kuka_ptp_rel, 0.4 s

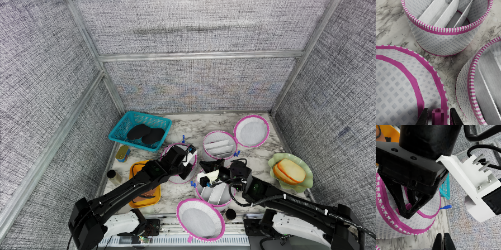R joints 54 60 34 14 -1 -61, 220 -3 242, 57 79 -22, 50 -12 86, 0. L joints -45 70 53 -29 0 0, 246 59 178, 48 -49 -72, -71 -70 1, 20. Camera -104 47 903, 64 2 -77, 0 -100 -2

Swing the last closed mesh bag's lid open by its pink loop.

R: PTP_REL {A1 -0.04, A2 0.08, A3 -0.01, A4 0.00, A5 0.19, A6 0.04}
L: PTP_REL {A1 -0.21, A2 -0.18, A3 0.23, A4 -0.31, A5 -0.18, A6 -0.05}
L: GRIP(0.0)
